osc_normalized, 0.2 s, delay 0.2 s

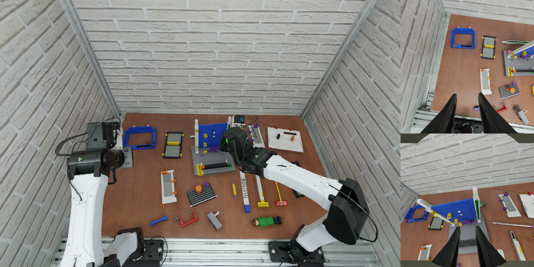R 385 -49 249, 87 12 -47, 3 -98 -20, 26. L 248 338 290, 55 7 -83, 14 -99 1, 36. Camera -121 68 897, 62 0 -78, 1 -100 1

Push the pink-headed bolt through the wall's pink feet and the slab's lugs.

[0.028, -0.075, -0.014, -0.185, 0.085, 0.122, 0.41, 0.000, 0.000, 0.000, 0.000, 0.000, 0.000, 0.19]
